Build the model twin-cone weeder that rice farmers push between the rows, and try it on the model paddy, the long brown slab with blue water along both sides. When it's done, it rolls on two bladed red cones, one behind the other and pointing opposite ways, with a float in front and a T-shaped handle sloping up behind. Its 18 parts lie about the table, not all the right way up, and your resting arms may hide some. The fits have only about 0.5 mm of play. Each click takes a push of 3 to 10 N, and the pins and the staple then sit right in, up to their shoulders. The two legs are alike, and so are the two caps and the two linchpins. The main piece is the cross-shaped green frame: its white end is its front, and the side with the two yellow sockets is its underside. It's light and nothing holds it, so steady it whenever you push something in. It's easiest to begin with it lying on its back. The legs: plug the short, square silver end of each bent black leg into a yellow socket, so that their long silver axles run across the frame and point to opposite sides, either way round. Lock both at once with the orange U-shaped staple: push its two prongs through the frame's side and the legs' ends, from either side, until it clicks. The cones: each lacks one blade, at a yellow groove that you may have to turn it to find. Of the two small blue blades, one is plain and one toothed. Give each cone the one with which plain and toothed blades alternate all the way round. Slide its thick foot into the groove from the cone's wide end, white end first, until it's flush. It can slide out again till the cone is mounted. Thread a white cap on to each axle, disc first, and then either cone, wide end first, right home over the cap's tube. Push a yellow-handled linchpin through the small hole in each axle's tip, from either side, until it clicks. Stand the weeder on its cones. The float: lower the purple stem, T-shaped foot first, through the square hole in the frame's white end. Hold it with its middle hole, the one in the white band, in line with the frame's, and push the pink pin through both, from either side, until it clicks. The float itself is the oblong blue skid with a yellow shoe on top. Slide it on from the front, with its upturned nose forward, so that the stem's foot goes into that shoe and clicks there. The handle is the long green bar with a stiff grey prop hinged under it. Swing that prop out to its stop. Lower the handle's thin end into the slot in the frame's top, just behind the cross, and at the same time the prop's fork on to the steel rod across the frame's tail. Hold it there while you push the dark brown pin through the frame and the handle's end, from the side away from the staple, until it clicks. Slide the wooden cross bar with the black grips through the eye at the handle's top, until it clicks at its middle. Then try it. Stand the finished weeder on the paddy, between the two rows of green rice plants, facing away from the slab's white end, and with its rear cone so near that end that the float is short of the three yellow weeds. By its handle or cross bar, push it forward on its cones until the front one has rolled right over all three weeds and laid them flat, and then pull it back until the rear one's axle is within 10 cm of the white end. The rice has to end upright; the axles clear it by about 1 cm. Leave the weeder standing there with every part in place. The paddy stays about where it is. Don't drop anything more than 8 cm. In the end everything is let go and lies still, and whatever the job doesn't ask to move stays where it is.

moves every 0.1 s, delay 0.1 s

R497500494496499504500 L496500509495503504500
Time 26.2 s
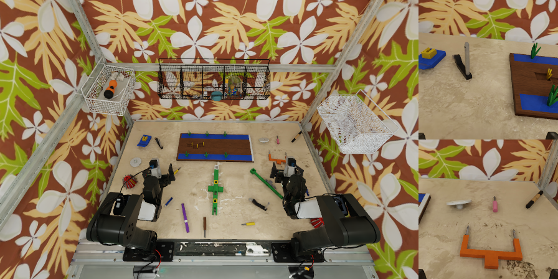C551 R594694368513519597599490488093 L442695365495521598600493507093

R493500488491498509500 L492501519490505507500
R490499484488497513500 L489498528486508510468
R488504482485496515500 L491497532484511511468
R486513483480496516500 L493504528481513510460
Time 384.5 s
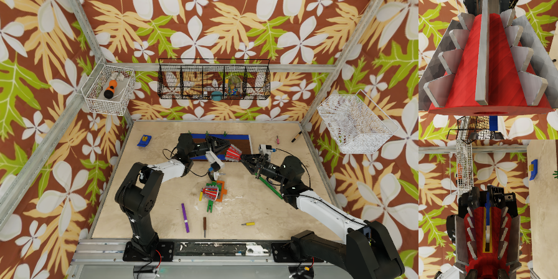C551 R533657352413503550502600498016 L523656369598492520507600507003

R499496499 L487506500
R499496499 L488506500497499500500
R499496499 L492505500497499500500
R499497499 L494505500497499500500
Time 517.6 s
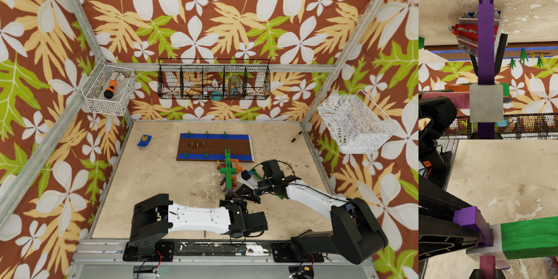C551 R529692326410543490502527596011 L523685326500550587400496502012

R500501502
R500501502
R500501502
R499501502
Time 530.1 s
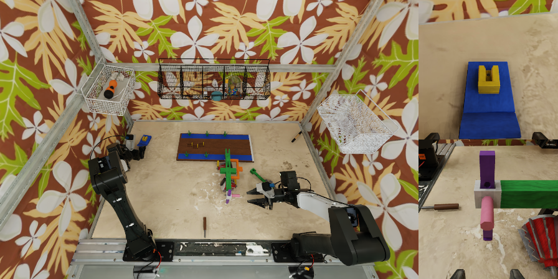C551 R543696325404526503503499600034 L399713408518540590598499480072

L503506508
L503506508500498501500
L503506508
L503505508
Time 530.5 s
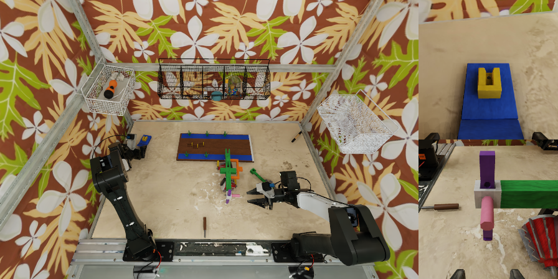C551 R543696325404526503503499600034 L399715410518540590598499481072

L503505509
L502505509
L502504507
L502505507
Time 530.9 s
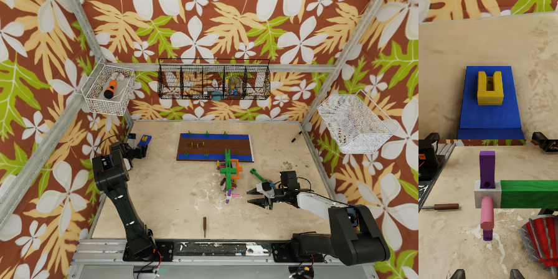C551 R543696325404526503503499600034 L400716413518540590598499481072

L503505507
L502505507
L503506505
L502507505
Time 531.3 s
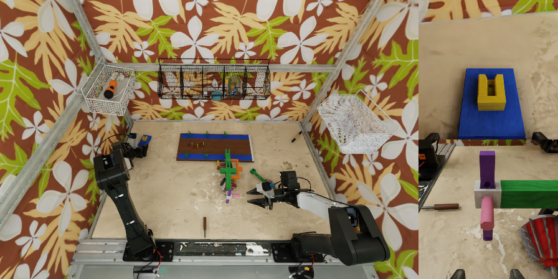C551 R543696325404526503503499600034 L400717414518540590598499481072

L502508504
L502509503
L503508501
L503508500
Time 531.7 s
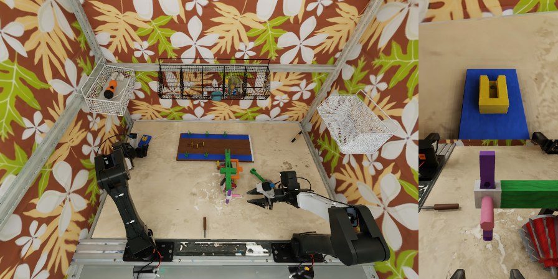C551 R543696325404526503503499600034 L400718415517539591598500481072

L503508500497499501500
L503508499497499501500
L503508499497499501500
L503508499497499500500
L503508499497499500500
L503508499497499500500
L503508499497499501500
L503508499497499501500
L503508499497499500500
L503508499497499500500
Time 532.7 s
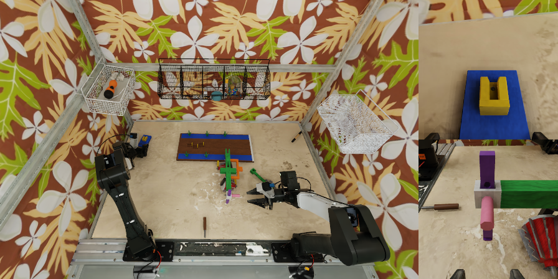C551 R543696325404526503503499600034 L400718415517539591598501481072

L503508499497499500500
L503508499497499500500
L503508498
L503508498
L503508498
L503508498
L503508498
L503508498
L502508498
L502508497
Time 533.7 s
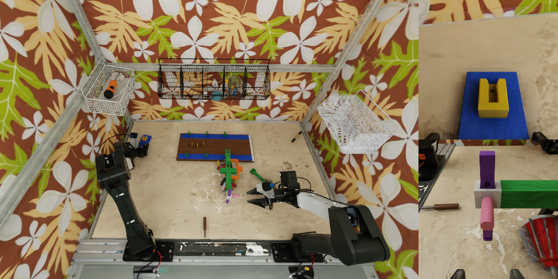C551 R543696325404526503503499600034 L400718416516539591598501482072

L502508497
L502508497
L502508497
L501503498499500500460
L501499500500500500460
L499499500500500500460
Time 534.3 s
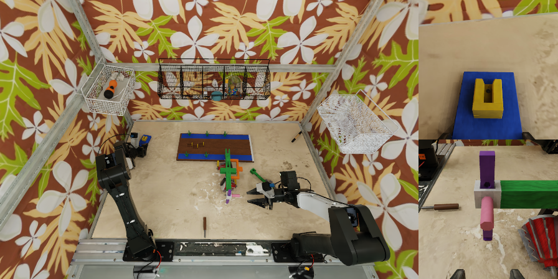C551 R543696325404526503503499600034 L401718416517539591598501482051

L498499499500500500460
L498490499500500500460
L498482499500500500460
L502471491
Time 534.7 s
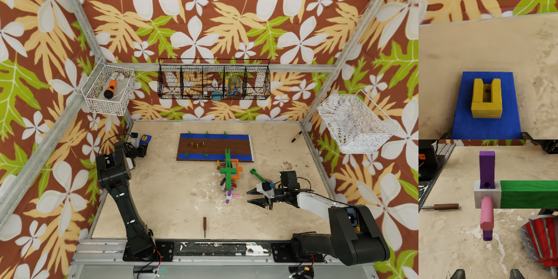C551 R543696325404526503503499600034 L401718416517539591598501482051

L506461482
L512457471501499501490
L515454468504499502490
L517455468506499502490
